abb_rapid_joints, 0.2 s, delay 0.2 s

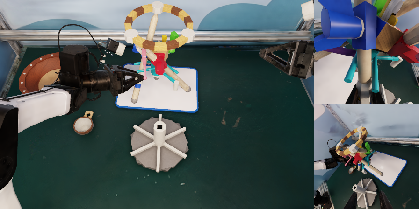R joints -12 81 85 -45 -58 -5, 370 -240 345, 57 74 -36, 56 -67 -49, 31. L joints -13 112 68 21 55 -10, 452 60 167, 32 -92 -22, -79 -39 48, 23. Camera 4 10 703, 54 -1 -84, -1 -100 1
T_ROB_R: MoveAbsJ [-12.4,81.4,84.7,-44.5,-57.8,-5.1], vmax, fine, tool0;
T_ROB_R: g_MoveTo 31.1;
T_ROB_L: MoveAbsJ [-12.9,112.4,68.3,21.3,55.1,-10.1], vmax, fine, tool0;
T_ROB_L: g_MoveTo 22.9;

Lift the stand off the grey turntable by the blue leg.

T_ROB_R: g_MoveTo 32.2;
T_ROB_L: MoveAbsJ [-9.4,129.9,93.8,-5.8,73.3,11.1], vmax, fine, tool0;
T_ROB_L: g_MoveTo 0.0;
